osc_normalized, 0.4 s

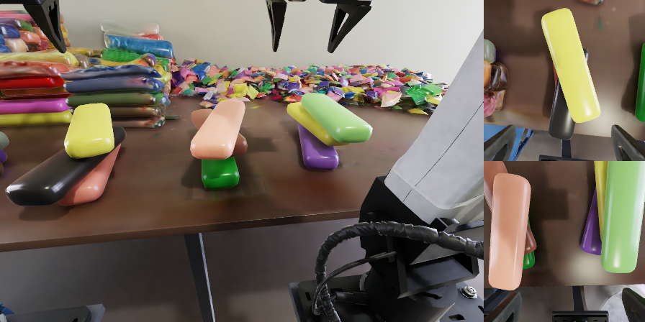R 289 -186 254, 31 3 -95, -1 -100 -3, 94. L 300 255 258, 37 3 -93, 12 -99 1, 94. Camera -103 -40 265, 86 -8 -51, -10 -99 -1

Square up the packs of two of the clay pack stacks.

[0.094, 0.283, -0.200, -0.001, 0.174, -0.067, -1.00, 0.131, -0.019, -0.199, -0.013, 0.094, 0.143, -1.00]
